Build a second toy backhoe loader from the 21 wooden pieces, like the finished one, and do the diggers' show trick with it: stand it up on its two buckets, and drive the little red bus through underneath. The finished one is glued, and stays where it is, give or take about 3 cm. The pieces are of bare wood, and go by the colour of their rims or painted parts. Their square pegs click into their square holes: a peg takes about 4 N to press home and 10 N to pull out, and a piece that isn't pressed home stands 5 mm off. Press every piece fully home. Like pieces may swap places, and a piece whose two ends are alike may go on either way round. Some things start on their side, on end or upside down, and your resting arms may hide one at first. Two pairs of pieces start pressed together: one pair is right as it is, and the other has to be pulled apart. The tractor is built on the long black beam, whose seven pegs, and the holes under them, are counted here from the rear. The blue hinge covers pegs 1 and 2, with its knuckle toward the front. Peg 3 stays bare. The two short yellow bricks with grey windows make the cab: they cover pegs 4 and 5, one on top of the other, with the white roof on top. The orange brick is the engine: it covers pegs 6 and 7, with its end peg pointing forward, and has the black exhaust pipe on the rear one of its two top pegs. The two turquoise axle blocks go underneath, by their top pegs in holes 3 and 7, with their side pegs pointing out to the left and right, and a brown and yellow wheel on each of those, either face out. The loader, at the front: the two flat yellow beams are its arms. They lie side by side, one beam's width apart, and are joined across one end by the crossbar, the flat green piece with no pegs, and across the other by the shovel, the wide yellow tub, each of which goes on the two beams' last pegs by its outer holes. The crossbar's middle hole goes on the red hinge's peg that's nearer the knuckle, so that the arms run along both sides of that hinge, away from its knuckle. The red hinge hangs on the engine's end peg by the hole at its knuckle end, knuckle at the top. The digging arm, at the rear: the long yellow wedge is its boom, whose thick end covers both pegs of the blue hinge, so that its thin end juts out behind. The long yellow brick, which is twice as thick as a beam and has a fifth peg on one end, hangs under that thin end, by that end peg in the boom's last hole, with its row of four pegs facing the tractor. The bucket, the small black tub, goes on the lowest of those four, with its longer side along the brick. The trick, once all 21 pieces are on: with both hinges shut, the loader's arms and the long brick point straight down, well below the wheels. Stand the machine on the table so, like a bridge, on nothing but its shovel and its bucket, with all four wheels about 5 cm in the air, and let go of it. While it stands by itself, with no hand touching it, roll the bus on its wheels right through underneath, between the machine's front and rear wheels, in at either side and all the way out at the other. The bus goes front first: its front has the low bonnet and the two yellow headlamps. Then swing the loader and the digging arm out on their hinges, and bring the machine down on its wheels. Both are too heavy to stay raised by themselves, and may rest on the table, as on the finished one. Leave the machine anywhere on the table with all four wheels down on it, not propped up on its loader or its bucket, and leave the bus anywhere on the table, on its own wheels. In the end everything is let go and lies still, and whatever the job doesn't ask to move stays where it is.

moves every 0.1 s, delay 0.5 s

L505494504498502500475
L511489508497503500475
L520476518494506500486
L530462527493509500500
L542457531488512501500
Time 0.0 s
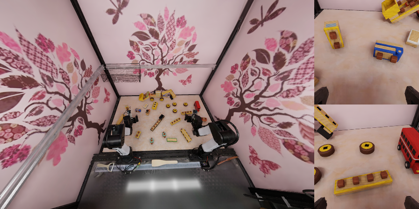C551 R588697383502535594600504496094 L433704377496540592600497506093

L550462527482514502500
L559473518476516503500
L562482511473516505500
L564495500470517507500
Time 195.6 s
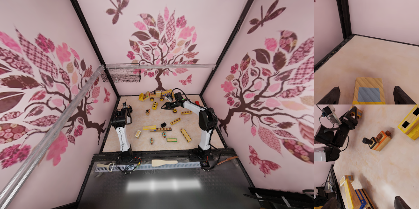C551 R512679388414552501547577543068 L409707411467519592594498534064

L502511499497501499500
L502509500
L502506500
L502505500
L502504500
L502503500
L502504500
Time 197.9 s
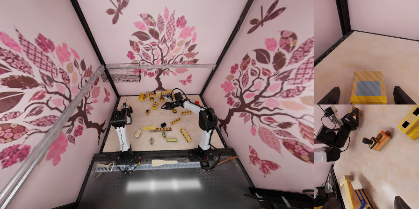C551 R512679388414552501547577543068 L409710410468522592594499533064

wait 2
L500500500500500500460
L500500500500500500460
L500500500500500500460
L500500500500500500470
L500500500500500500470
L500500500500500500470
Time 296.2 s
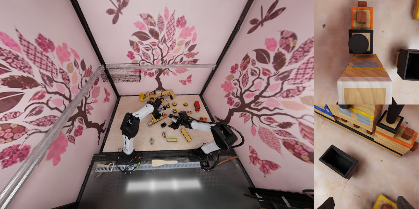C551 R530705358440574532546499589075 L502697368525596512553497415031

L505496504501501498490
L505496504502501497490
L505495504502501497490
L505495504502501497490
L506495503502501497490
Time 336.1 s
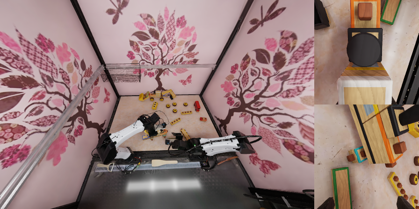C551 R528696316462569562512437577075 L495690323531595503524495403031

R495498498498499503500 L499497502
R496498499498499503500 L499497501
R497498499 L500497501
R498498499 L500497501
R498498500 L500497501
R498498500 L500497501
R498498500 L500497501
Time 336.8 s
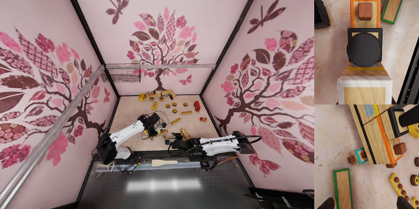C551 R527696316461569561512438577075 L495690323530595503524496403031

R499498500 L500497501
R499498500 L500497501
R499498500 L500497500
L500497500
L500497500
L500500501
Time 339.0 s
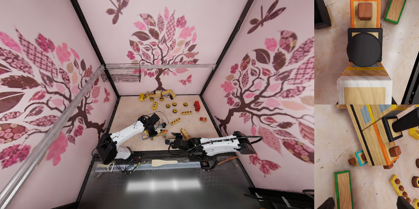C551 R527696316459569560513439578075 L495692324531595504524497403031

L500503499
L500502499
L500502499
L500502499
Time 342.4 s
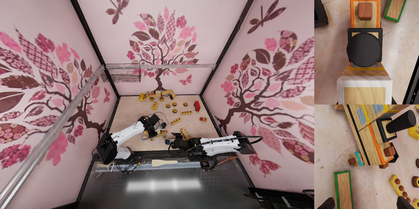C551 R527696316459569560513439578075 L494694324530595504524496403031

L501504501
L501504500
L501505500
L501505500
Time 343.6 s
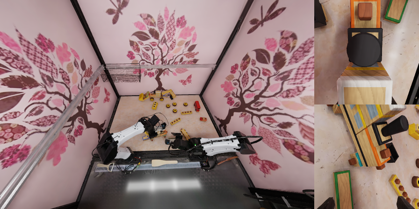C551 R527696316459569560513439578075 L495696324532595504524497403031

L499502500
L499502500
L499502500
L499502500
hold
L494510498499500505490
L488518497498499509490
L481524494496499513490
L474528492495499517490
L469531490494498519490
L464534488493498521490
L465532489494498520490
L465532489494498520490
L484514494497499510490
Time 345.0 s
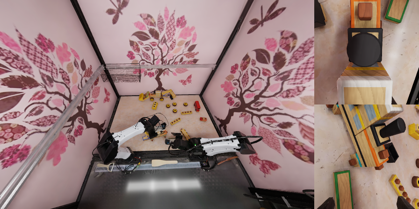C551 R527696316459569560513439578075 L495697324531595504524497403031

L502496500500500499490
L502498500
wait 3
L493509498498500506490
L485518495497499510490
L476526492495499516490
L466534488494498521490
L460538486492498524490
L454541484492497526490
L454540485492498525490
L456539486492498525490
L481516494497499511490
L506494501501501497490
L503497500
hold
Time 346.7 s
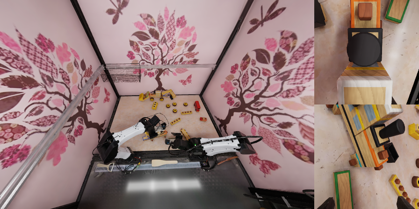C551 R527696316459569560513439578075 L495697324530595505524497403031

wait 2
R500500500500500500513 L500490500
R500501500500500499513 L500480500
R499501499500500499508 L499466500
R500501500 L499453502
R498499505498504500500 L496447506501497499490
R497497511497507501500 L490447507500496499490
R495493523493514504500 L481455512499492500490
R490487531490519507500 L475461516499488501490
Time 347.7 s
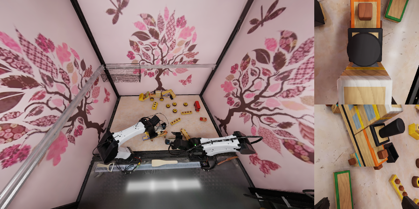C551 R527696316459569560513439578087 L495696323529595504524496403031

R488484542487525510500 L472472519499486501490
R489486548485529511500 L471480520499485501490
R494491552484530512500 L469490522499484500490
R498493553484530513500 L468495523500483500490
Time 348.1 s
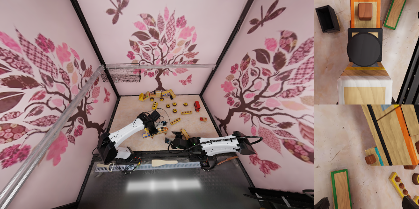C551 R528697320464570562518440578087 L495681327531595507528497404031

R504497553485530514500 L469499523501483499490
R506498554485530514500 L469504521501484499490
R510500554486529515500 L475512516501488499490
R513502554487529515500 L481517513501491499490
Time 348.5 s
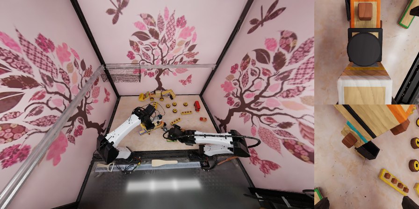C551 R526691338478574564549452573087 L485676334528595510544496410031

R518504552488528515500 L490515509503495498490
R521505551488528515500 L496511508504498498490
R525506550489527515500 L499502508505499498490
R529507549490527516500 L501495507505500497490
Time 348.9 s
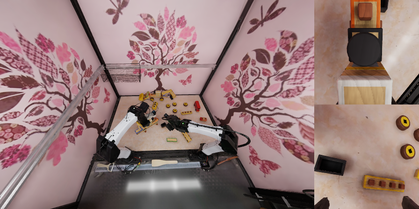C551 R530690360491580560577468555087 L475679340525596513559495420031

R528515543491524514500 L501491506505500498490
R525522537492521513500 L500492504504500498490
R513529524494512510500 L500492502503500498490
R503531516496506507500 L500492502503500498490
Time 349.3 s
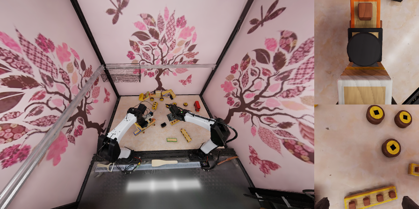C551 R541691380499584554595483528087 L472686341524596512563494422031

R494524511499501505500 L500492501503500498490
R492522507499499504500 L500492501
R494517503499498503500 L500492501
R495512501499498503500 L499492501
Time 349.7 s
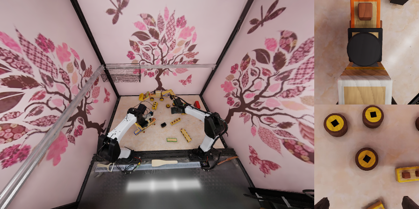C551 R553696393504588548600493505087 L472686342525596514563495422031

R495508501499498502500 L500492501
R495507501 L500493501
R495506500 L500494501
R496507499498498501500 L500494501
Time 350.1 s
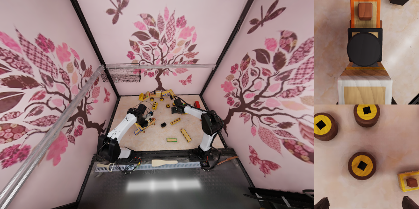C551 R554703396503588547600497500087 L472686342525596514563495422031

R496507499498498501500 L500494501
R496507499498498501500 L500494501
R496507499498498501500 L500494501
R496507499498498501500 L500494501
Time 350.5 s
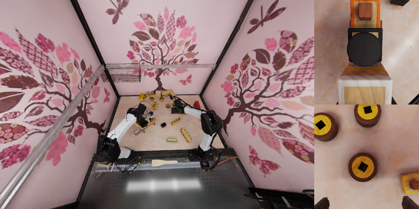C551 R554703397502588548600497500087 L472686342525596515563496422031

R496507499498498501500 L501496501
R496507499498499501500 L501497501
R497506499 L501498501
R498503499 L501498501
L501498501
L501498501
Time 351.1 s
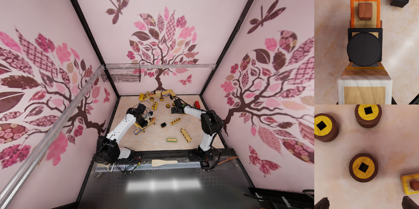C551 R553704397501588548600498501087 L472685342526595516563496422031

L501498501
hold
hold
hold
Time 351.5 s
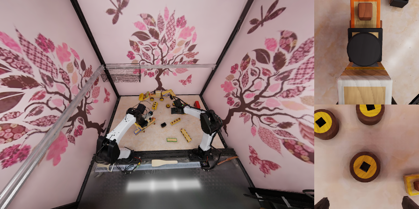C551 R553705397501589546600499501087 L472685342526595516563496422031

hold
R499504504
R499508508
R499514516
R499516523
R500513527
R499510527504499501500
R498504523504499501500
R497501519504499501500
R497497516504499501500
R499497514503499501500
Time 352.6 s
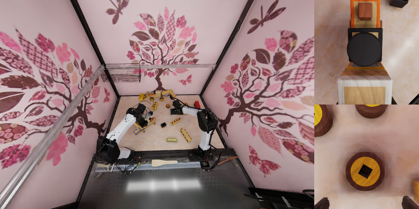C551 R553714400502590543600498501087 L472685342526595516563496422031

R500497511
R500497509
R500497507
R500497506
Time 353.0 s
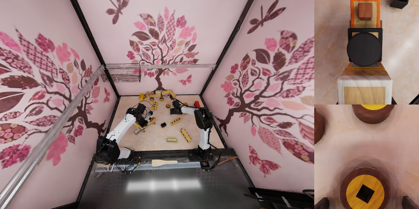C551 R552718403501590544600498501087 L472684342526595517563496422031

R500496506
R501496506
R501496506
R501497506
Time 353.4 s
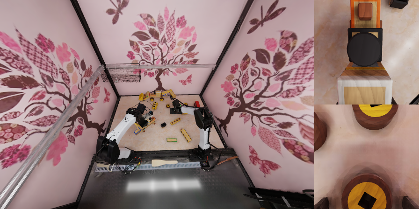C551 R552718405500589545600499501087 L472684342526595517563496422031

R501496506
R501497506
R501497506
R500496506
R501496506
R501496506
R501497506
R501497506
R501497506
R501496506
R501497506
R501497505
R500497504
R500496504
R501497504
R501497503
R501497503
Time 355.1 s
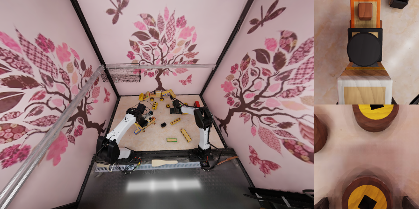C551 R552718405500589545600499501087 L472684342526595517563496422031

R501497503
R501497503
R501497503
R501497503
R500497503
R500497502
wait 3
R500500499500500500460
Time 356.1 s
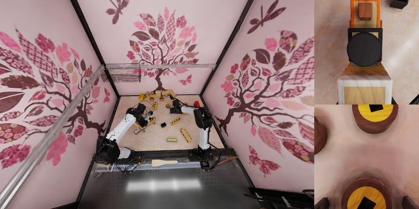C551 R552717406500589546600499501087 L472684342526595517563496422031

R500500499500500500460
R500500499500500500460
R500500499500500500460
R500500499500500500460
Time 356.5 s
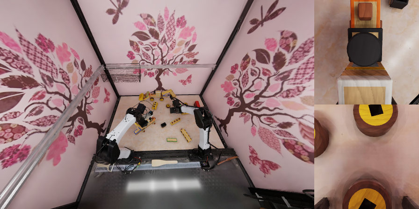C551 R552717406500589546600499502087 L472684342526595517563496422031

R500500499500500500460
hold
hold
hold
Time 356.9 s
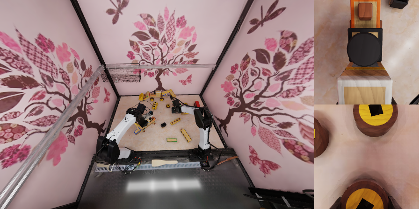C551 R552717406500589546600499502051 L472684342526595517563496422031

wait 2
R500490499
R500479499 L499501500499500501490
R498464498
R496449499
R484440497508502503490 L499502499
R474438494514504505490 L499502499
R458450482521508510490 L499502499
R447462474525512514490 L499502499
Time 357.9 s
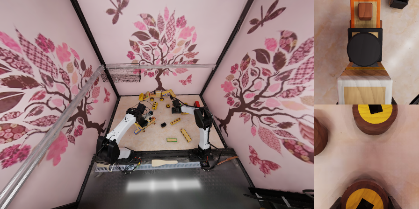C551 R552717406501589545600498502051 L472684342526595517563496422031

R446471467528515520490 L505499503503500499490
R449467470531518526490 L511495506507500497490
R457461469533520533490 L519489512513498494490
R462454469534520538490 L526484517518497491490
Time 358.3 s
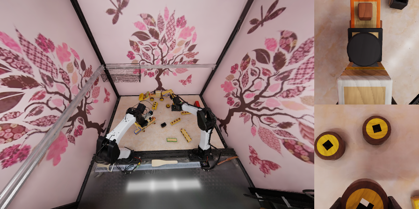C551 R546701404498585553600502500051 L472684342526595517563496422031

R469451464532519543490 L528482519520495488490
R475450461529518547490 L528483521521494487490
R484450458525517550490 L529482520521493485490
R491450456523516553490 L531479521522493483490
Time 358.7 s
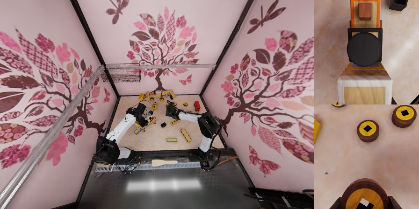C551 R530700388491573568598517495051 L475682343528594520562498421031

R501453454519515555490 L531475520523493480490
R508456452516513557490 L532472519523493478490
R517459453512512558490 L532469516523493475490
R523461454509511558490 L532466515523494473490
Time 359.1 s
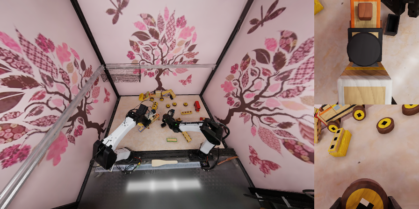C551 R522693371478550584586551492051 L483678346538585536563505422031

R525466464506509553490 L531462512523494471490
R525472471504508547490 L530458510522494469490
R517482484502507537490 L527459507521495469490
R509491491501505529490 L524460506520495469490
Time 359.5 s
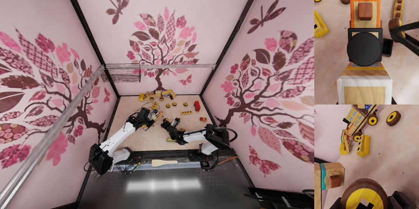C551 R523687353468527591555583495051 L491675347549572549565507424031

R503497499501505520490 L518468507517495474490
R502503501500504512490 L514475507515496479490
R501501501501502509490 L510477509513496483490
R500499501501502507490 L507478509512496486490
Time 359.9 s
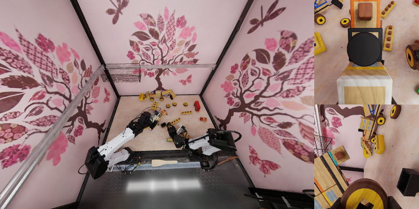C551 R530683342465509593517599496051 L499672345561554558567503426031

R499501502501501505490 L506478509510496488490
R498501502500501504490 L505480508510496489490
R497500502500501503490 L505484507509496490490
R496500502500501503490 L504487507508497491490
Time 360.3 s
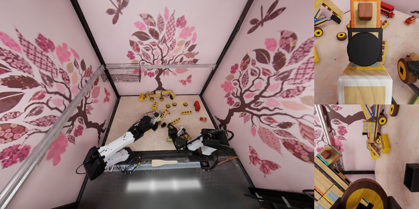C551 R530684342467505594503600496051 L503673344567542562568500427031

R497499502501501503490 L503486507508497491490
R498499501 L503484508508497491490
R499497501 L503483508508497491490
R500495501 L503482507507497492490
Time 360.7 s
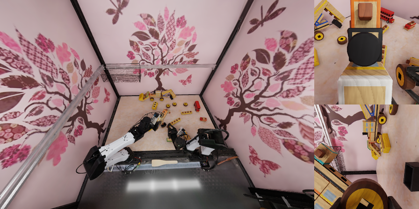C551 R530686342467505594502600496051 L504672345567538563569499427031

R500496501 L503482507507497492490
R500496501 L503483507507497492490
R500497501 L503483507507497492490
R500497501 L503483507507497492490
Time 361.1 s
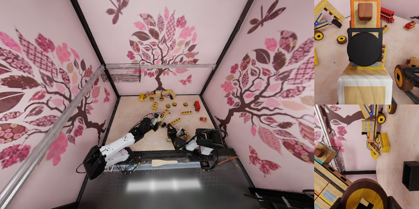C551 R529687342467504594501600496051 L504673344568538563569499427031

R500497501 L503483507507497492490
R500497501 L503483507507497492490
R500497501 L503483507507497492490
R500497501 L503484506506498493490
R500497501 L503483505506499494490
R500497501 L504484504505500494490
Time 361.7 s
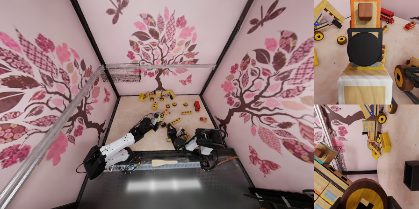C551 R529687342467504594500600496051 L504673344568537564569499427031

R500497501 L504485504505500495490
R500498501 L503485504505500495490
L503485504505500495490
L503485504505500495490
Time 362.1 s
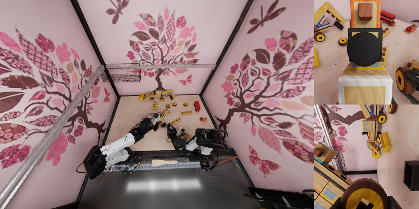C551 R529687342467504594500600496051 L504673345567535565570499429031

L503484504505500495490
L503485504505499495490
L503485504505499495490
L503485504505499495490
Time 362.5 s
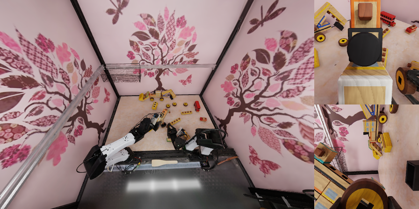C551 R529686343467503594499600497051 L504673345567535565570499429031

L503485503505500495490
L503485503505500495490
L503485503505500495490
L503485503505500495490
L503485503505500495490
L503485503505500495490
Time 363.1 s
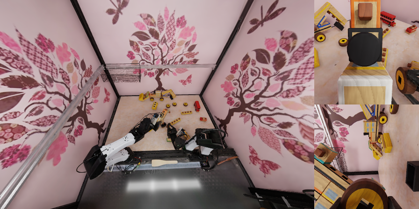C551 R529686343467503595499600497051 L504673345567535566570499429031

L503486503505500495490
L502489502504500496490
L501493502503500498490
L501496501
L500498500
hold
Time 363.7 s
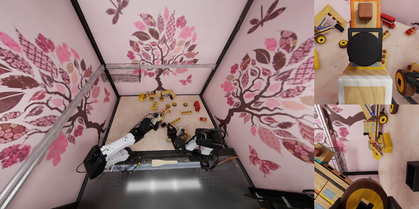C551 R529686343467503595499600497051 L505671346568532566570499429031

hold
R497500502
R493500505499499500490
R488501508
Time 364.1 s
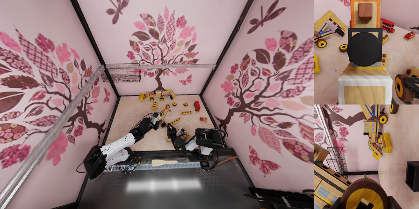C551 R529686343468503595499600497051 L505669346568529567570499429031

R484502510498499500490
R484505509
R486505507498498499490
R490506504498497499490
R492505503498497499490
R493504502499497499490
R492504503
